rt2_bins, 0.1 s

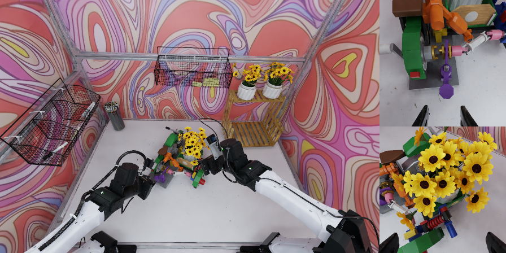R 325 -82 199, 65 45 -62, 57 -82 0, 93. L 249 170 124, 60 -39 -70, -54 -84 -1, 33. Camera -90 15 818, 70 -1 -72, 0 -100 2

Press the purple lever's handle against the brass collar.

0 128 128 128 128 128 128 0 128 128 128 128 128 128 169
